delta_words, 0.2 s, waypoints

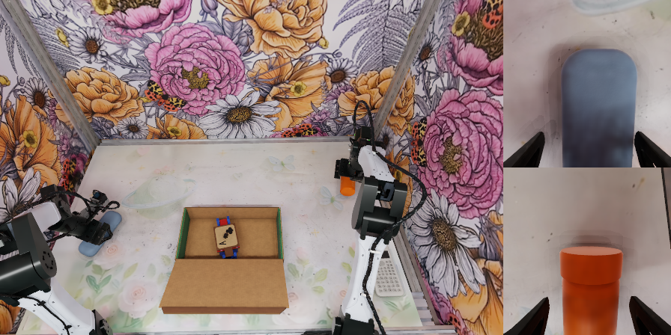R 354 856 652, 7 95 29, 98 0 -22, 77. L -504 871 446, 12 94 30, 93 0 -36, 84. Camera 897, 0 77 63, 100 0 0

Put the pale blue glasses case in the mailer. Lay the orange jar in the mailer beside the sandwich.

R down 9 tipnear 1 open 1 L right 4 down 1 near 1 tipright 1 close 1
